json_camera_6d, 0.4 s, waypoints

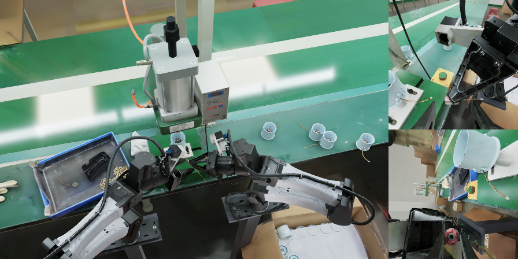R -2 111 1175, -93 -2 36, 32 44 84, 18. L -25 118 1167, 79 -23 57, 56 64 -53, 41. Camera 1215, 0 -58 -82
{"right": {"position": [-0.002, 0.111, 1.175], "rotation": [0.173, -0.900, 0.400, 0.319, 0.436, 0.842], "gripper": 0.018}, "left": {"position": [-0.025, 0.118, 1.167], "rotation": [0.245, -0.735, -0.632, 0.561, 0.639, -0.526], "gripper": 0.041}}

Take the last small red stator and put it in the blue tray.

{"right": {"position": [-0.002, 0.111, 1.175], "rotation": [0.175, -0.899, 0.401, 0.319, 0.437, 0.841], "gripper": 0.000}, "left": {"position": [-0.025, 0.117, 1.169], "rotation": [0.251, -0.739, -0.625, 0.564, 0.636, -0.527], "gripper": 0.042}}
